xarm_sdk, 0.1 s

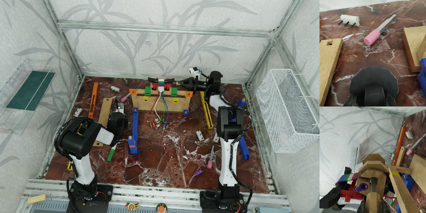R 542 -99 196, 8 100 2, 17 1 -99, 17. L 417 236 37, 88 11 -47, 4 -99 -14, 34. Camera -155 -23 967, 57 3 -82, 6 -100 0
right.set_servo_cartesian([542.0, -98.7, 195.5, -88.8, -9.4, -4.5])
right.set_gripper_position(158)
left.set_servo_cartesian([417.2, 235.7, 37.3, -163.2, -60.9, -12.3])
left.set_gripper_position(315)

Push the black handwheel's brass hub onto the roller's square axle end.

right.set_servo_cartesian([541.9, -98.6, 195.6, -88.7, -9.5, -4.6])
right.set_gripper_position(0)
left.set_servo_cartesian([419.7, 235.0, 38.2, -159.3, -60.9, -16.1])
left.set_gripper_position(273)
